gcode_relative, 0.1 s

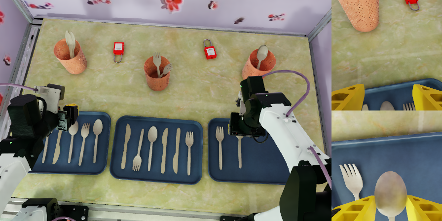R 299 -264 62, 0 -2 -100, -4 -100 2, 31. L 327 305 122, 74 -10 -67, -13 -99 1, 50. Camera 57 -23 879, 34 1 -94, 7 -100 1

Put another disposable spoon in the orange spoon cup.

T1 G91 G1 X11.0 Y-2.5 Z7.6 A0.1 B-2.7 C-0.2 S0.0
T2 G91 G1 X0.0 Y0.0 Z0.0 A0.0 B0.0 C0.0 S50.5
